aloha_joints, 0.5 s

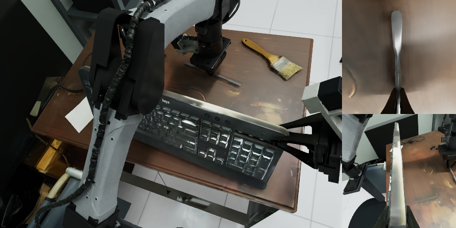R joints 6 86 48 -32 -69 -54, 261 -44 169, 2 94 -34, 97 -11 -23, 23. L joints -11 142 122 -68 0 -88, 475 138 20, 1 -1 -100, 97 -23 2, 6. Camera 72 9 570, 39 31 -87, 35 -92 -17
[-0.185, 2.486, 2.123, -1.191, 0.007, -1.531, 0.07, 0.111, 1.502, 0.846, -0.559, -1.202, -0.949, 0.24]

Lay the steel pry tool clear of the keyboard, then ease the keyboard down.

[-0.175, 2.495, 2.122, -1.193, 0.004, -1.546, 0.00, 0.111, 1.502, 0.846, -0.559, -1.202, -0.949, 0.13]
